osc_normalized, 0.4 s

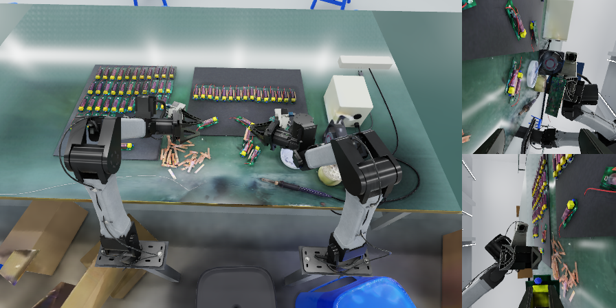R 406 -58 121, 47 86 -19, 0 -22 -98, 14. L 410 138 113, 17 -96 -22, 11 -20 97, 63. Camera -131 3 836, 52 2 -86, 3 -100 0

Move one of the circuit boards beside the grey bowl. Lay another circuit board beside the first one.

[0.005, 0.020, -0.092, -0.244, -0.103, 0.167, 0.84, 0.037, 0.292, -0.085, 0.225, -0.129, -0.013, -0.39]
